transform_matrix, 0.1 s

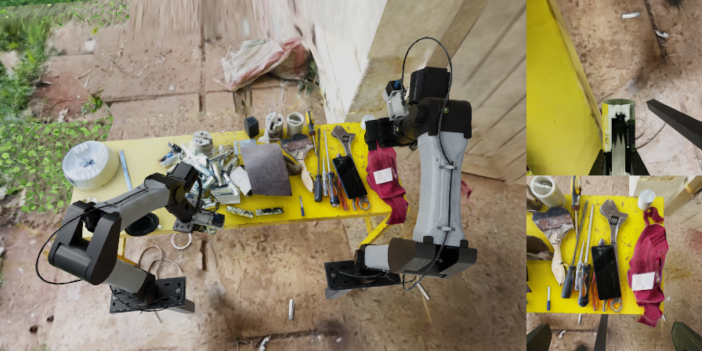R 275 -354 299, 44 0 -90, 2 -100 1, 92. L 179 153 21, -18 -29 -94, -94 34 8, 17. Camera -133 -22 948, 45 -3 -89, -9 -100 -2
right matrix: 0.897 0.019 0.441 0.275 0.022 -1.000 -0.002 -0.354 0.441 0.011 -0.897 0.299; gripper: 0.092
left matrix: -0.297 -0.937 -0.185 0.179 -0.896 0.340 -0.285 0.153 0.330 0.081 -0.941 0.021; gripper: 0.017

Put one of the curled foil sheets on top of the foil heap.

right matrix: 0.897 0.018 0.441 0.275 0.021 -1.000 -0.002 -0.354 0.441 0.011 -0.897 0.299
left matrix: -0.349 -0.928 -0.132 0.201 -0.876 0.373 -0.306 0.148 0.333 0.009 -0.943 0.077; gripper: 0.013
